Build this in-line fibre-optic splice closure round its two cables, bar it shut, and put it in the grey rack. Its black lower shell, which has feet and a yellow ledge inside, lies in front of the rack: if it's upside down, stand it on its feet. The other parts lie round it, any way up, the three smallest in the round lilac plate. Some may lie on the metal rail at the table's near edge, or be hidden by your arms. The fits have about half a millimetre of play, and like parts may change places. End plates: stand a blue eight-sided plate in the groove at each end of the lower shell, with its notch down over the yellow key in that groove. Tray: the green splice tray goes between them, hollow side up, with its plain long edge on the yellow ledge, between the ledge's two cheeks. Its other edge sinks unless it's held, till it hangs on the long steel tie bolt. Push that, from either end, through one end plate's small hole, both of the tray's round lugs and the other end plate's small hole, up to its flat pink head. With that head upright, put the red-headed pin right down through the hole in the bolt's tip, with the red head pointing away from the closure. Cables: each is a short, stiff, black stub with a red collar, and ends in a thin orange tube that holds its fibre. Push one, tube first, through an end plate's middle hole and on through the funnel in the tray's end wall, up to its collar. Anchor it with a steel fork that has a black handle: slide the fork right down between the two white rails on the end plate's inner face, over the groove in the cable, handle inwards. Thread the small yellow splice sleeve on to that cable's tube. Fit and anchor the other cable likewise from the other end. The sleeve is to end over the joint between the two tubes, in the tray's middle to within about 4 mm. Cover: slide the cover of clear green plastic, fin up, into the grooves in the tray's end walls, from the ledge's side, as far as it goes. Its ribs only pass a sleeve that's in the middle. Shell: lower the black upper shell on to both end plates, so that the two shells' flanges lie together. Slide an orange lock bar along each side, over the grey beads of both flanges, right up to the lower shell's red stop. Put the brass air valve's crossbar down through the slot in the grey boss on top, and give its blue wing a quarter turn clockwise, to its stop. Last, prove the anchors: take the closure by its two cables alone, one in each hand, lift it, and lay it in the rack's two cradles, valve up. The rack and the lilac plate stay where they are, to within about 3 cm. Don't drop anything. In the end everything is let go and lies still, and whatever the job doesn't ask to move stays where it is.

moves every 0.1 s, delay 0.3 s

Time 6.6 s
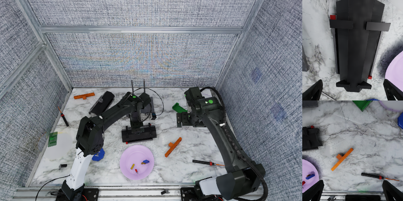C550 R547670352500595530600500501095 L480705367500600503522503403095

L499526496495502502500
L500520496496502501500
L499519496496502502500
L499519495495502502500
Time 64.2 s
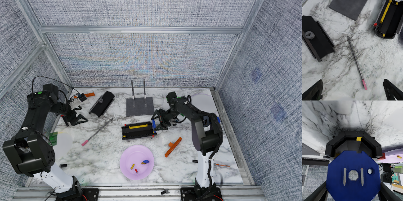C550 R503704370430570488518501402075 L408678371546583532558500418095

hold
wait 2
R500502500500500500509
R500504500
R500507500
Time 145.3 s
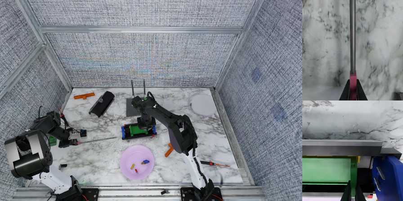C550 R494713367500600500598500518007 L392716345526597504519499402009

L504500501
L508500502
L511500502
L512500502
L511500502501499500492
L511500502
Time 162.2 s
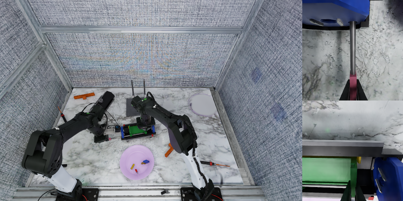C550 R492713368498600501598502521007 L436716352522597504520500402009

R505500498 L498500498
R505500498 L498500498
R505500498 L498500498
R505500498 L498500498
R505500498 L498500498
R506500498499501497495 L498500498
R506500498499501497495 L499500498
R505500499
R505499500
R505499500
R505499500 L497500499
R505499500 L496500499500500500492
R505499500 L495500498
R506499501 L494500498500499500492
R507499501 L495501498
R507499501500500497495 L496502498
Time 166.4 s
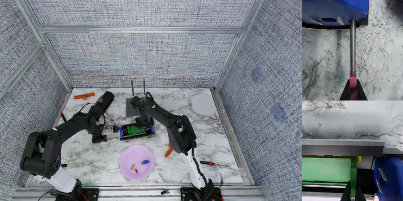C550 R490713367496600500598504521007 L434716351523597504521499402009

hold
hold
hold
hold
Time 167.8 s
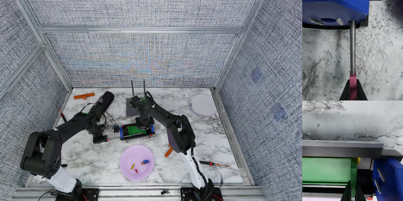C550 R491713368499600500597501523007 L434716351522597504523499403009

L509500506501500497492
L509500506501500497492
L508500506501501497492
L508500506501501497492
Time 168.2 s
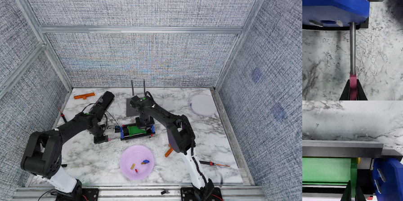C550 R491713368499600500597501523007 L435716351521598504523499403009

L509500506501500497492
L509500506501500497492
L508500506501501497492
L508500505501501497492
L508500505501500497492
L508500505501500497492
L508500505501500497492
L506500504501500498492
L503500502500500499492
L500500501
L497500500
L495500499
L493500498
L494500498
L495500497
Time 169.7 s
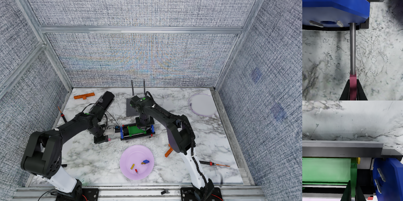C550 R491713368499600500597501522007 L435716351521598504523499403009

L497500497
L497500497
L497500497
L497500497
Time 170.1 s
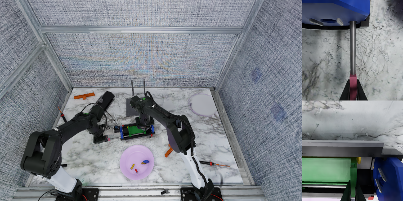C550 R491713368499600500598501522007 L435716351521598504522500402009

L497500497
L497500497
L497500497
L498500498
L498500498
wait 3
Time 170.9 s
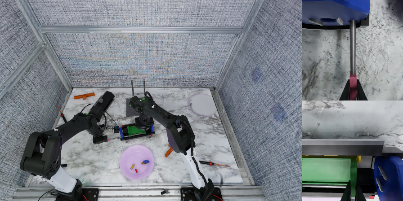C550 R490713367498600500598502522007 L434716351522597504522499402009

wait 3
R501500501
R501500501
R502500501
R501500502
R501500503500498500495
R501500503
R501500503
R501500502
R501500502
R501500502
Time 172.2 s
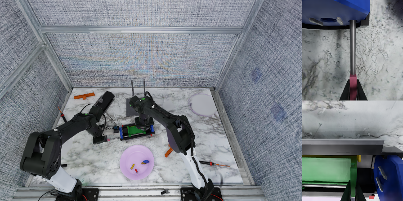C550 R490713367498600500597502523007 L434716351522597504523499403009

R501501502
R502501502
R502501502
R502501502
R502501502
R502501502
R502501502
R502501502
R502501501
R502500501
R502500501
R502500501 L499500499500500501492
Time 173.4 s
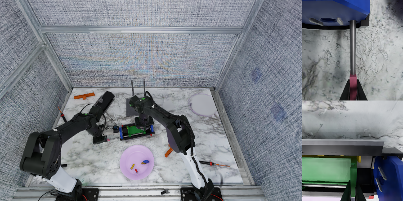C550 R490713368498600500597502523007 L434716351522597504523499403009

R502500501 L497500498500499501492
R502500501 L497500498
R502501501 L498500499
R503501501 L498501499
R503501501 L498501499
R503501501 L498501499
R503501501 L498501499
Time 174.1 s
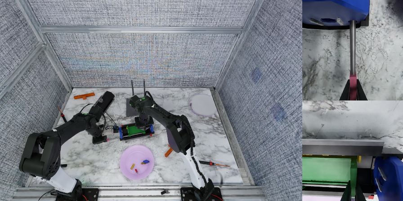C550 R489713368497600499597503524007 L434716350522597505523499403009

R503501501 L498501499
R503501501 L498501499
R503501501 L498501499
R502501500
R502501500
hold
R499500498500503499495 L503501501
R498500497500504499495 L503501501
R498500497500504499495 L503501501
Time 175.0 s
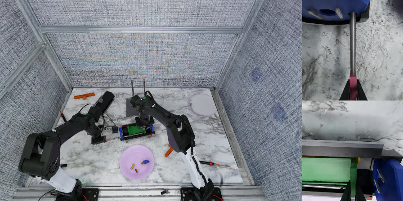C550 R490713368497600499596503527007 L432716350522598504523499403009

R498500497500504499495 L505501501
R498500497500504499495 L507501500500497500492
R498500497500504499494 L507501500
R498500497500504499495 L505501501500497500492
R498499497500504499495 L504501502
R498499497500504499495 L504501502
R498499497500504499495 L504501502
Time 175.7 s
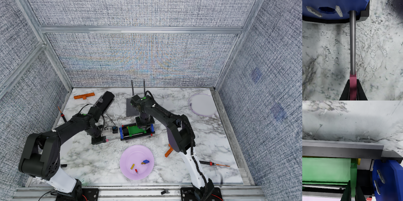C550 R491713369497600499596503528007 L432716350522598504524499403009

R497500497500503500495 L504501502
R497500498 L504500502
R496500498 L504501502
R496500498 L504500502
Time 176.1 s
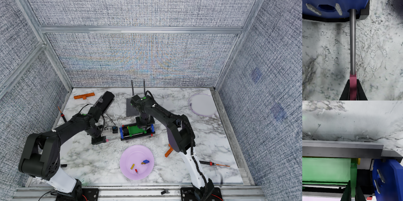C550 R491713368498600499597502526007 L432716350522598504524498403009

R496500498 L504500503
R496500498 L504500503
R496500498 L504500503
R496500498 L504500503
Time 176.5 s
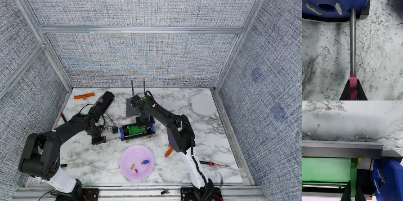C550 R491713368498600499597502526007 L433716349522598504525498403009

R496500498 L504500503
R497500499 L503500503
R497500499 L503500503
R497500499 L503500503
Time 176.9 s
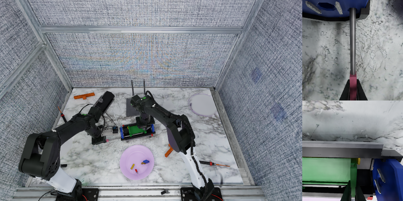C550 R491713368498600499597502524007 L433716349521598504526498403009

R497500499 L503500503
R497500499 L509500504
R497500499 L514500505502501500492
R498500500 L517500507
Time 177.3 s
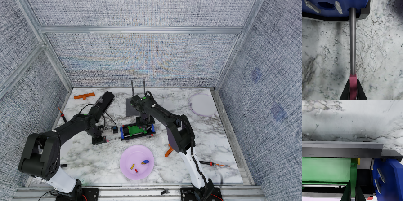C550 R491713368498600499597502524007 L433716349521598504526498403009

R498500500 L518500507
R498500500 L517500506500501497492
R498500500 L517500506499501496492
R498500500 L516500506499501495492
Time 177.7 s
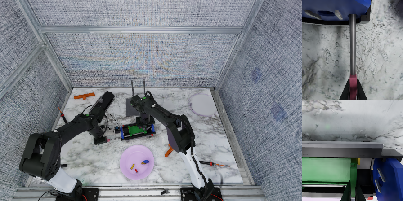C550 R491713368499600499597502523007 L434716350518598505526501403009

R497500500 L515500505500501495492
R497500500 L514500505500501494492
R498500500 L512500504500501494492
R498500500 L511500504500501494492
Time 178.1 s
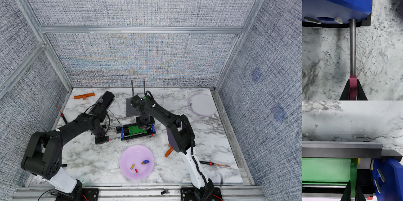C550 R492713368499600499597501524007 L436716350515599505525501403009

R498500500 L512500504500501494492
R498500499 L512500504500501494492
R498500499 L512500504500501494492
R498500499 L512500504500501494492
R498500499 L512500504500501494492
R498500499 L511500504500501494492
R498500499 L510499504500501495492
R498500499 L510499503500501495492
R498500499 L509499503500501495492
R498500499 L509499503500501495492
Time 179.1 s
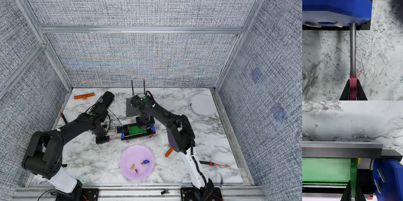C550 R492713368499600499597501524007 L436716351515599505525501403009

R498500499 L509499503501501495492
R498500499 L509499503501501495492
R498500499 L509499503501501495492
R498500499 L508499503501501495492
L508499503500501495492
L508500502500500495492
L508500502500501495492
L508499502500501495492
L508499502500500495492
L508500502500500495492
L508500502500501495492
L508499502500501495492
L508499502500500495492
L505500501500500497492
L502500501500500499492
L500500500
L497499500500500500492
L495499501
L493498500500501500492
L493498500
L494498500
L495498499
L495499499
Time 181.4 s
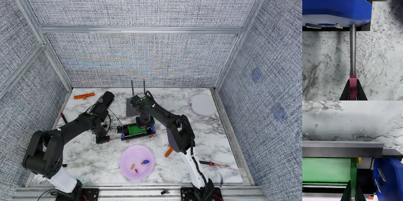C550 R491713368499600499597501523007 L437716351516599505524501403009

L495498499
L495498499
L495498499
L495499499
L495498499
L496499499
L496499499
L496499499
L496498499
L496498499
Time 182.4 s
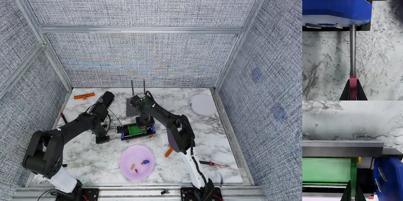C550 R491713368499600499597501523007 L436716351516599505524501403009

L496499499
L496499499
L496498499
L496499499
L497499499
L497498499
L497499499
L497499499
L497499499
L497498499
L497498499
L497499499
L497499499
L497498499
L497499499
L497499499
L497499499
L497499499
L497498499
L497498499
L497499499
L498499499
L498499499
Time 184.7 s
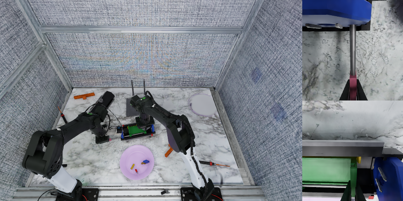C550 R491713368499600499597501523007 L436716351516599504524501403009

L498499499
L498499499
L498499499
L498499499
L498499499
L498499499
L499499499
hold
hold
hold
R501500500
R501500501
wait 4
L497499499499500500492
L494500498498499500492
L494500499
R501500502 L496500499
R503500502 L497500500
R503500502 L498500500
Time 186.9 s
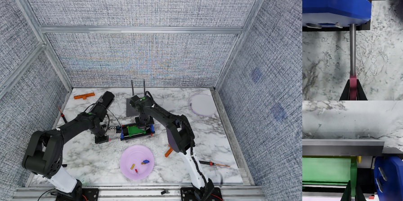C550 R490713368498600499597502524007 L435716351516599503524499403009

R503500502 L498500500
R503500502 L498500500
R503500502 L498500500
R503500503 L498501500
R504500503
R504500503
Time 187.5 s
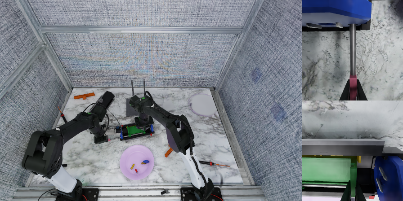C550 R490713368497600499597503524007 L435716350516599503524499403009

R504500503
R504500503
R504500503
R504500503 L498501500
R504500503 L497501499
R504500503 L497501498500498500492
R504500503 L496501498
R504500503 L496501498
R504500502 L496501498
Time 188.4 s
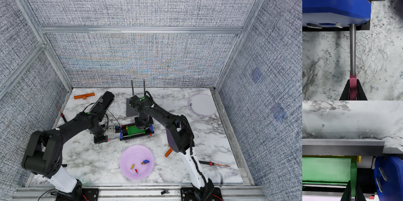C550 R489713368497600499597503524007 L434716350517599503524499403009

R504500502 L496501498
R504500502 L497501498
R504500502 L497501498
R504500502 L497501498
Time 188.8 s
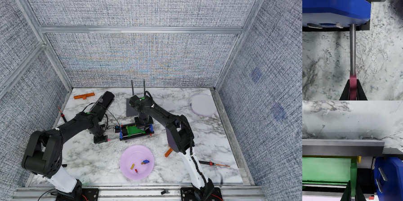C550 R489713368497600499597503524007 L434716350518598503524498403009

R505500501 L497501498
R505500501 L497501498
R505500501 L498501498
R505500501 L498501498
R505500501 L498501498
R504500501 L498501498
R504500501 L498501498
R504500501 L498501498
R504500501 L498501499
R504500501 L498501499
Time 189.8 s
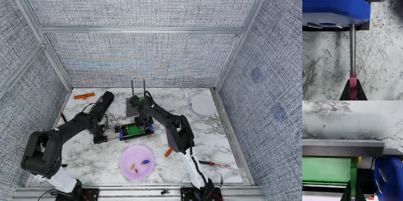C550 R489713368497600499597504525007 L434716350518598503525498403009

R504500500
R504500500
R504500500
R503500500
R503500500
R503500500
R502500499
R502500499
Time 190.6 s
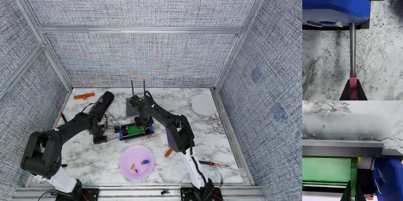C550 R489713368497600499597504525007 L434716350518598503525499403009

R502500499
R502500499
R502500499
hold
R499500498
R498500497
R498500497
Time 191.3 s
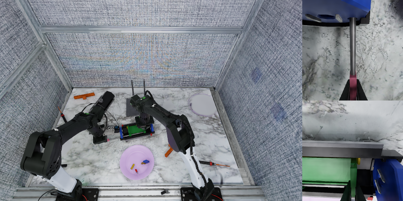C550 R490713369497600499597503525007 L434716350518598503526499403009

R498500497 L505500501
R498500497 L509500503
R498500497 L511500505501501500492
R497500497 L513500506
R497500497 L515501507
R497500497 L516501508501502497492
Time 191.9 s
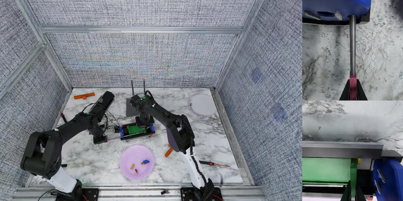C550 R491713369498600499597502525007 L434716350517599503527499404009

R497500497 L516501508501502496492
R497500497 L515501507501502496492
R497500497 L515500507501502495492
R497500497 L515500507501502495492
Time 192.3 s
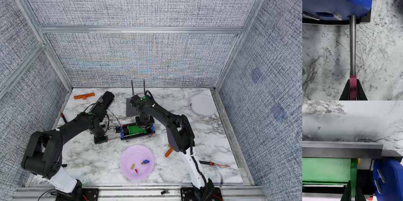C550 R491713369498600500597502525007 L434716350513599504526500404009

R497500498 L515500507501502495492
R498500498 L515500507501501494492
L515500507501501494492
L515500507501501494492
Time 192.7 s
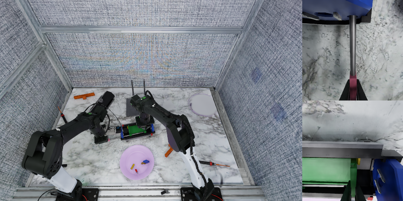C550 R491713369498600499597502524007 L434716350512599504526500404009

L515500507501501494492
L515500507501501494492
L515500507501501494492
L514500507501501495492
L512500506501501495492
L512500506501501495492
L511499505502501495492
L511499505502501495492
L511500505502501495492
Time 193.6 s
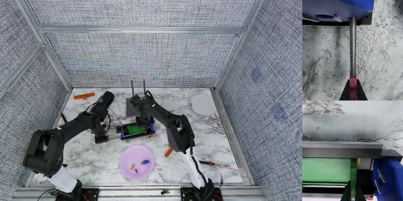C550 R491713369499600500597502524007 L435716351512599503526500403009

L511499505502501495492
L511499505502501495492
L511500505502501495492
L511500505502501495492
L511499505502501495492
L511499505502501495492
L509500504502500496492
L506500503501500497492
L504500502501500498492
L502500501500500499492
L499500501
L497500500500501500492
L495499500
L493499500
L493499500
L494499499
L495499499
L495499499
